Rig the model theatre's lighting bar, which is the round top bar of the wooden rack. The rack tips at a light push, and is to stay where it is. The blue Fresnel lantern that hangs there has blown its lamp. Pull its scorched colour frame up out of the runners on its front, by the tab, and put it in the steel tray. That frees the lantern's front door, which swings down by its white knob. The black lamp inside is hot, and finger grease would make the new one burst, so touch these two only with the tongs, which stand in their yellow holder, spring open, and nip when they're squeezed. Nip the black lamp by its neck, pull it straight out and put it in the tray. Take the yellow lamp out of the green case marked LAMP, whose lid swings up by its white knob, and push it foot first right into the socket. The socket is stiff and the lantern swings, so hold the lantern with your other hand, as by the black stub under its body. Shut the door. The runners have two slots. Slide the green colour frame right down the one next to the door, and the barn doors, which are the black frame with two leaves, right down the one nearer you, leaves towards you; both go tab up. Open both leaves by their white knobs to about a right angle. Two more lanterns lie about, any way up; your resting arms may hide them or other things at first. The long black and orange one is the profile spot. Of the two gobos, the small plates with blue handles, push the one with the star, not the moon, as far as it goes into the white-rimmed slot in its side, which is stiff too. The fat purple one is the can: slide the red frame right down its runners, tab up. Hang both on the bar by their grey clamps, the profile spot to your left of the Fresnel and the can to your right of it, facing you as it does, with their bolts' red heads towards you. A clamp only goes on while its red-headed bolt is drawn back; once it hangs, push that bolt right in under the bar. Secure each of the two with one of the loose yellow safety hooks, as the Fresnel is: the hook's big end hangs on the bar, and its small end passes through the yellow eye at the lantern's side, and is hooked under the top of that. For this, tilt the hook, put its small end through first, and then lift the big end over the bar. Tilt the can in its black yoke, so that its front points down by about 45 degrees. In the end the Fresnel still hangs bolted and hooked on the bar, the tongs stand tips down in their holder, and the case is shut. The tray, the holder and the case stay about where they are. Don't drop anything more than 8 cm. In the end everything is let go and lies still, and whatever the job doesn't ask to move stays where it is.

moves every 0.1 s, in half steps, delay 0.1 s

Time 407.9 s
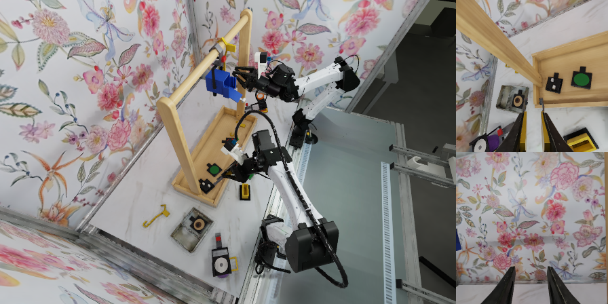C556 R507624433408467522517516597040 L496664335418556511540543581024

R458506408511438517505 L488408508475522553500
R469510396516438513500 L496404508474522551500
R478510392517440511500 L498402508474520551500
R489504418513456508500 L498424508482514538500
R493504425512462507500 L503424512483512536500
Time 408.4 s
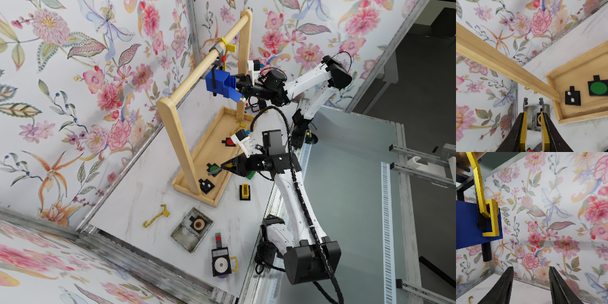C556 R500627418408461490485509598044 L496650336408535518538566565024

R494504422512462507500 L508422516480514535500
R489506423511464505500 L517414525477518537500
R485504431509468503500 L518404527478518536500
R479490447507478503500 L522402533481518532500
R476478461503486505500 L525400541482520531500
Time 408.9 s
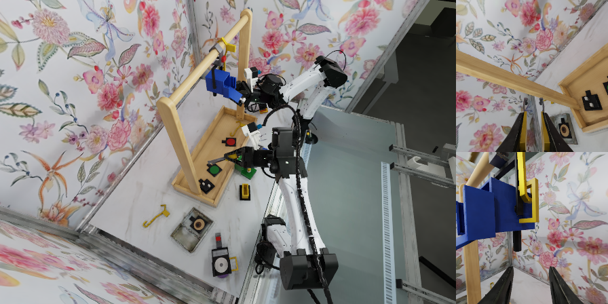C556 R498629407412462471467504594044 L500639339406522526532583545024

R479480473502490503500 L532402551483522528500
R483492482501494502500 L533410560482524527500
R489498488 L537414569482526524500
R491500489 L539418573484526523500
R491500489 L533430560491522518500
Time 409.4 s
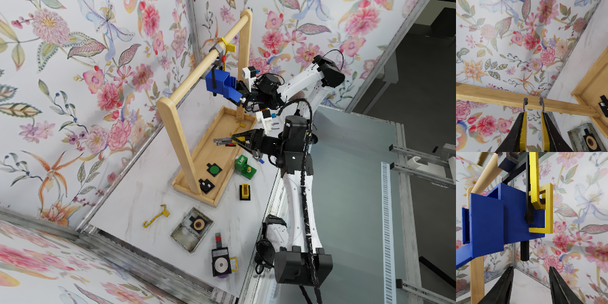C556 R496627405414460469465503594044 L506628349409515538525593525024

R491500489 L536434565494524516500
R491500489 L539436573495526518500
R491498489 L541436576497528517500
R491498489 L546438580498530516500
R493498490 L549436580499532517500
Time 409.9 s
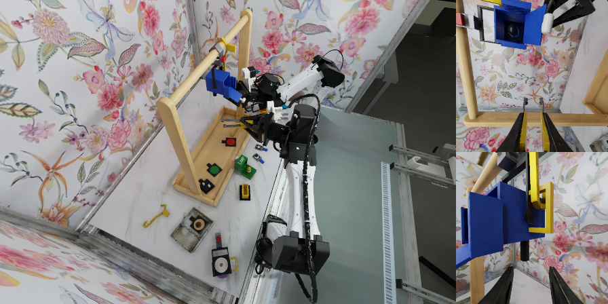C556 R496627405414460469465503594044 L512621360414510549517598508024

R494498492 L547436577503530515500
R496498493 L547440574503528515500
R496498493 L543442568504526514500
R496496493 L540444560508524512500
R496498493 L531450542512518507500
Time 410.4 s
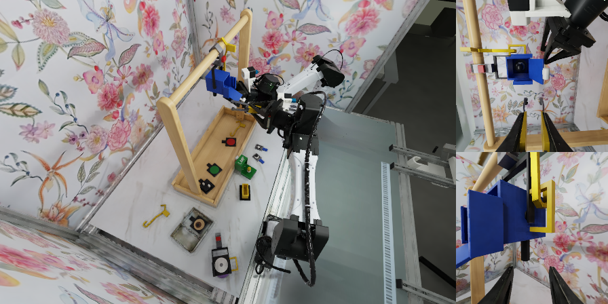C556 R496627405414460468464503593044 L520616374422507562506600495024

R496498493 L526452538513516506500
R496498493 L522454536515514504500
R496498493 L520456537514514503500
R496498493 L518458534514514503500
R497496495 L511460531514512500500
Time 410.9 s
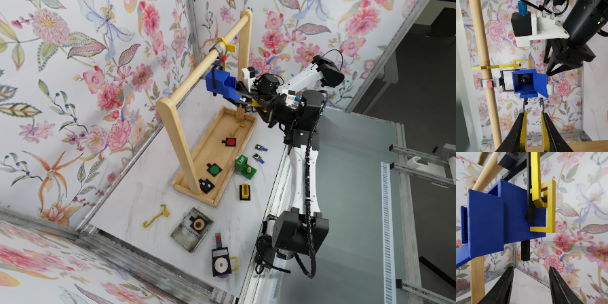C556 R496627405414460468464503593044 L522614378425506566501600493024

R498496497 L503462527516508499500
L499462527518506498500
L495464525518506498500
L494464521518504498500
L500462514519504497500
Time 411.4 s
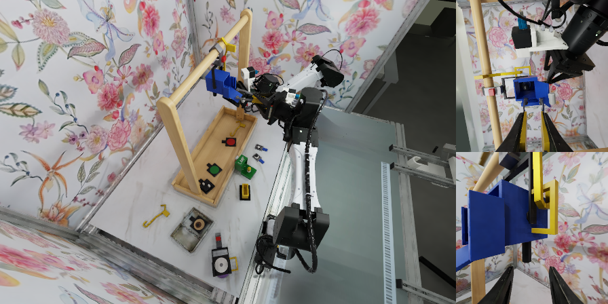C556 R495627404414460467464502593044 L522614382427506568500600491024

L503460512519504497500
L502462511519504497500
L503462512519504497500
L502464511519504497500
L502464511518504498500
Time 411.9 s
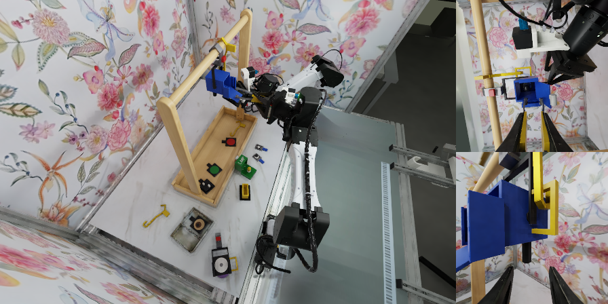C556 R495627404414460467464502593044 L522613382427505568500600492024

L502464511518504498500
L502466511517504496500
L502466511517504496500
L502466511517504496500
L501466509517502496500
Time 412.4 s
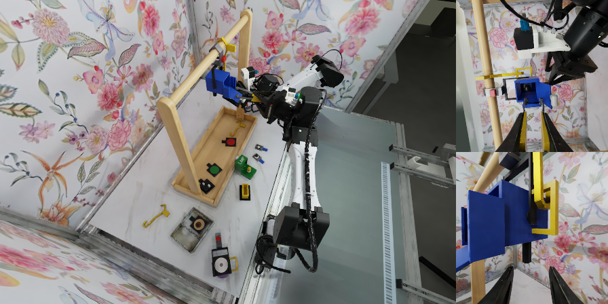C556 R495627404414460467463502593044 L522613382428505569499600492024

L501468509517502496500
L501468509517502496500
L502470511517504496500
L502470511517504496500
L502470511517504496500
L501470509517502496500
L501470509517502496500
L501470509517502496500
L501470509517502496500
L502470511517504496500
L501472509515502497500
L500472507515502497500
L500472507515502497500
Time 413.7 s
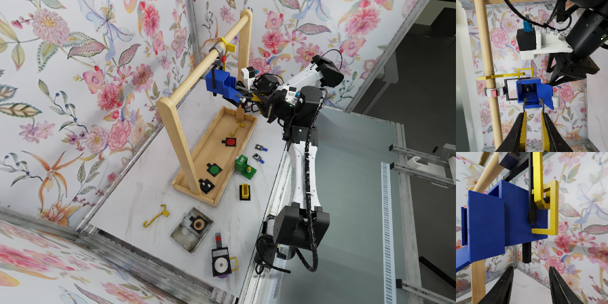C556 R495627404414460467463502593044 L523612383428505569500600493024

L500474507515502497500
L500474507515502497500
L500474507513502498500
R491494494 L500476507512502497500
R484488487 L500476507512502497500
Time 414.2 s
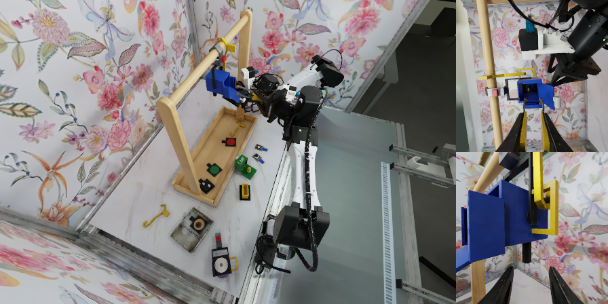C556 R495626404414460467463502593044 L523612383428504569500600494024

R476486482 L499476506512502497500
R474492483 L499478506511502498500
R477502491 L499480506511502498500
R479506497503504493500 L501480504511502498500
R478506500501504494500 L502480506511502498500
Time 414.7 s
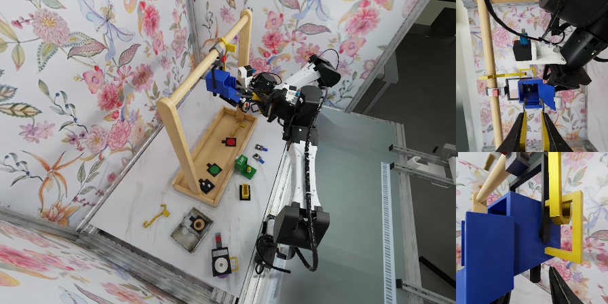C556 R492623400417458465460502592044 L523612383428504569500600494024

R479506502501504494500 L501480504511502498500
R481508501501504494500 L501480504511502498500
R483508499501504494500 L502480506511502498500
R483506499501504494500 L501480504511502498500
R481504501501506494500 L501480504511502498500
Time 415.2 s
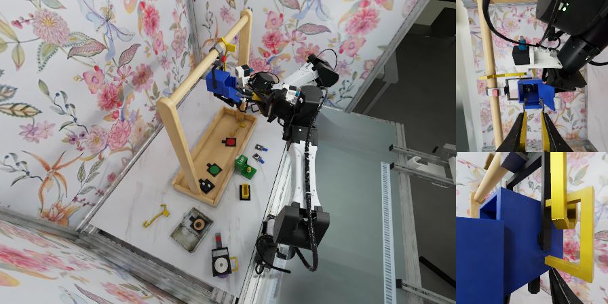C556 R490621398417458464460502592044 L523612383428504569500600494024

R485508503501506494500 L501480504511502498500
R488510503501506494500 L502480506511502498500
R490512507501506494500 L502480506511502498500
R490512507502506496500 L501480504511502498500
R490510507502506496500 L501480504511502498500
R491510508502506496500 L501482504511502498500
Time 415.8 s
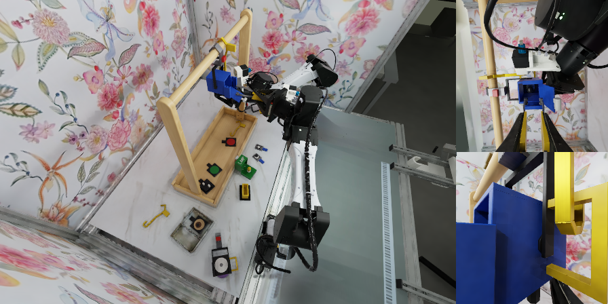C556 R489621398416458464460502591044 L523611383428504569500600495024

R493508507502506496500 L501482504511502498500
R493508507502506496500 L501482504511502498500
R493508507502506496500 L499482506511500498500
R493508507502506496500 L501482504511500498500
R493508507502506496500 L499486503508500497500
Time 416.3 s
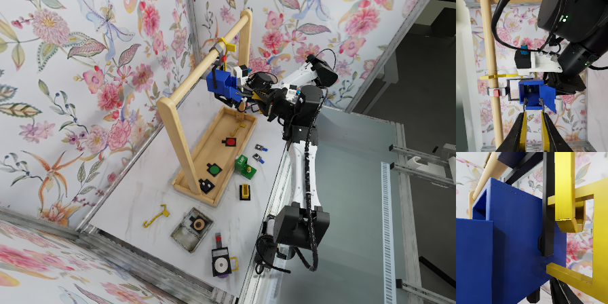C556 R488622398416459464460502592044 L523611383428503570500600497024

R496506508502506496500 L499488503506500498500
R497504507 L499488503506500498500
R498500504 L499490503
R501498504 L499490503
R502496503 L499490503
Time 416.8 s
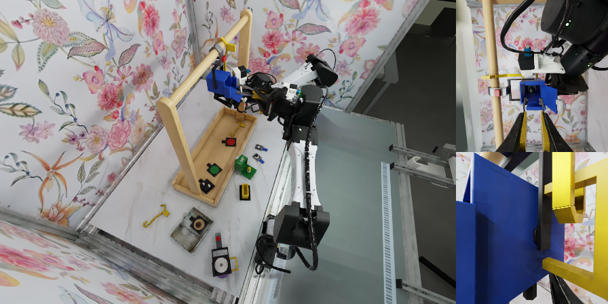C556 R487623398415461466462502592044 L523610383428502570500600497024

R502496503 L499490503
R502496503 L498492501
R502496503 L498494501
R502496503
R502496503
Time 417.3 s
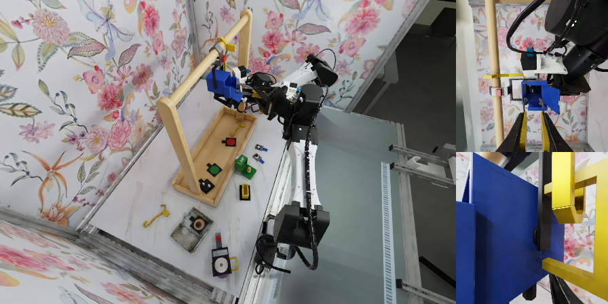C556 R487623398414461466462502592044 L523609383428501569501600499024

R501496502
R503496501
R503496501
R503496501
R503496501499500503460
R503496501499500503460
R503496501499500503477
R503496501498500501488
